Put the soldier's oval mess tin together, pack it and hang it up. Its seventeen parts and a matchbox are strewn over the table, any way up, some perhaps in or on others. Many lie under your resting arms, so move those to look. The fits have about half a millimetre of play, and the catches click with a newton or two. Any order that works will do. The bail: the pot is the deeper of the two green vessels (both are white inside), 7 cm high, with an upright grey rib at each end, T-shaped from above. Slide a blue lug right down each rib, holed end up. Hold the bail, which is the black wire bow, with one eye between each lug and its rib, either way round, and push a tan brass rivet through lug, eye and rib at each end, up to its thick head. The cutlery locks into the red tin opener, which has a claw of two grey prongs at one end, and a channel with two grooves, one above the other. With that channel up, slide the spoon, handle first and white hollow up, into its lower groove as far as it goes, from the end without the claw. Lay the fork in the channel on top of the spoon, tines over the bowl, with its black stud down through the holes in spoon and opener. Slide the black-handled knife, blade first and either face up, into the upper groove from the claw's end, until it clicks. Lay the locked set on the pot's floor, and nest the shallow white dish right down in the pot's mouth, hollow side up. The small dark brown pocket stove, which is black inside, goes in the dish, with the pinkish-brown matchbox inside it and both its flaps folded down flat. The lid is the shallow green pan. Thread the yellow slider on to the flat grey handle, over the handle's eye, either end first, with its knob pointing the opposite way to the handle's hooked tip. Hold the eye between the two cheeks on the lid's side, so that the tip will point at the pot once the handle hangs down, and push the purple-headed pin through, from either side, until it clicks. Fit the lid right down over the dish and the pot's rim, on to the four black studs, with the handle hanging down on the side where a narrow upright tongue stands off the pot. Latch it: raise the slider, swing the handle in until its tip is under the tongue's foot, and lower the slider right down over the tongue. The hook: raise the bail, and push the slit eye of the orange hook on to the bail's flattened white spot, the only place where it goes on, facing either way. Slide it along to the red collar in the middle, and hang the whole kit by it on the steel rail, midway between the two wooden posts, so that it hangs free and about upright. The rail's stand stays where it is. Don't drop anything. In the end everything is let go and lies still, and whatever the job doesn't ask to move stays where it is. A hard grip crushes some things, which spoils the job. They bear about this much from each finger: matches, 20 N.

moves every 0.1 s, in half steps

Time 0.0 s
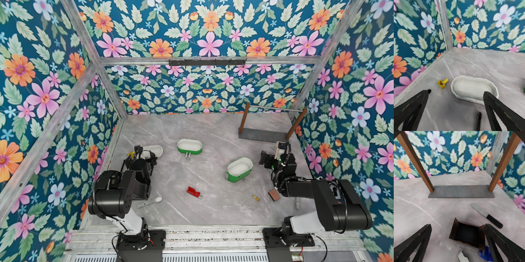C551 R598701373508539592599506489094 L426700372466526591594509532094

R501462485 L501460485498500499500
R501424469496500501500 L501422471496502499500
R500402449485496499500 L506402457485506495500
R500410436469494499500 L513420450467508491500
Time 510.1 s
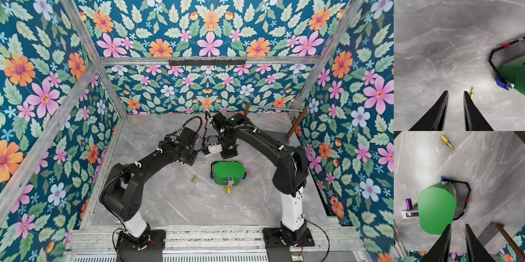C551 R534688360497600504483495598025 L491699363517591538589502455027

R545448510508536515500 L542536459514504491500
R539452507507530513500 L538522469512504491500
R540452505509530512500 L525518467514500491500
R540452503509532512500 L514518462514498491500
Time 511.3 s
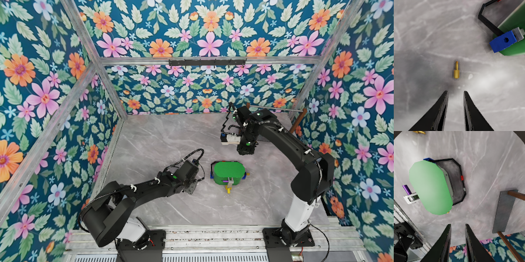C551 R554680360495600508528494596025 L492715339522589541587501451027

R568452490512552516500 L503494505507498496500
R572448491512556516500 L500496502505498497500
R569450486512558516500
R566454483512558516500
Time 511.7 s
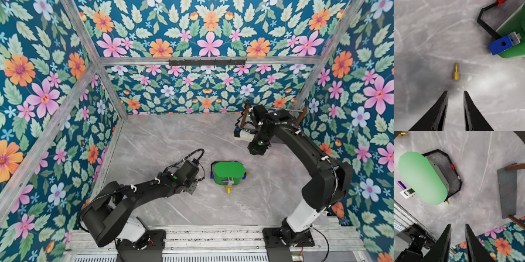C551 R566676358494599512553493584025 L492714339523588542587500452027

R564460477512558516500
R562462475512558516500
R560462474514558515500
R558464474514560515500
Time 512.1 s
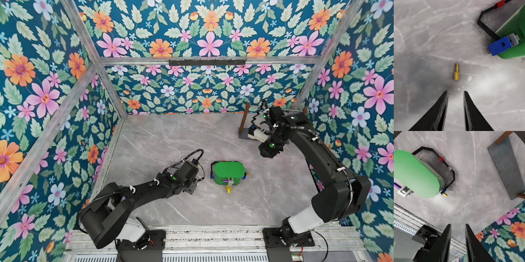C551 R577673352494599514575495566025 L492714340523587544588500452027

R555468471514560515500
R555470471514558515500
R552472469513558513500
R548474470515554513500
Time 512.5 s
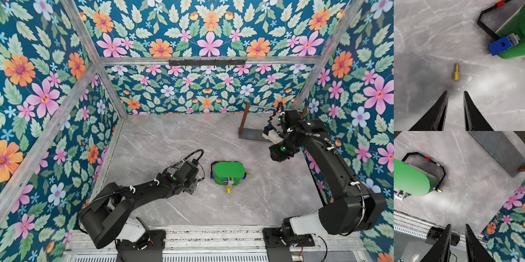C551 R586671347495598518591497542025 L492714340523587544588500452027

R534476478513542511500
R522490487512530509500
R512502497512522507500
R510510500512516506500
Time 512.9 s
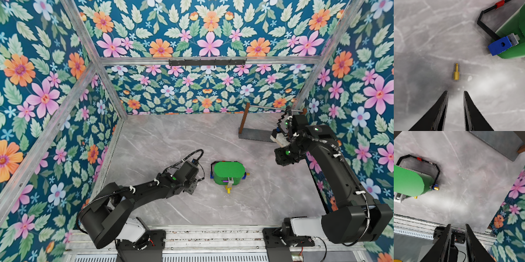C551 R590673342496598517596499528025 L492714340523587544588500452027

R510502508516514507500
R509496512520512506500
R508494515520512506500
R507494513519510504500
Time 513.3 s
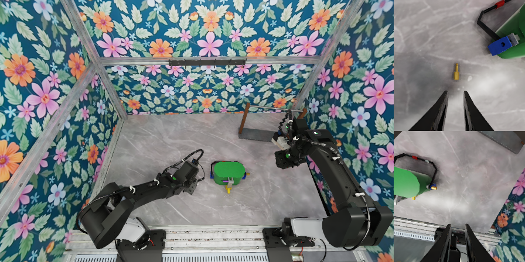C551 R591676341496598517597500524025 L492714340523587544588500452027

R508494515519510504500
R508490515519508504500
R506484517519508504500
R504480518519506504500
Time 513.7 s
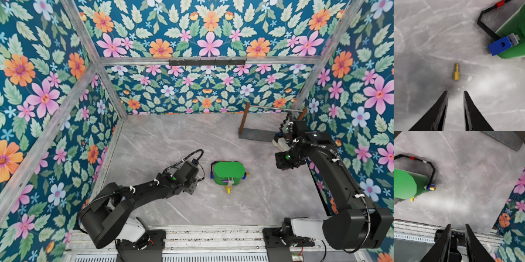C551 R592678341496598518598500521025 L492714340523587544588500452027

R502480516517504502500
R503480514517504502500
R503480514517504502500
R503482512515504503500
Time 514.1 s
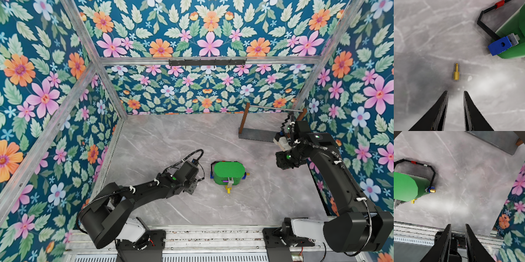C551 R592677342496598522598500520025 L492714340523587544588500452027

R500490510509502502500
R499498506
R499502504
hold
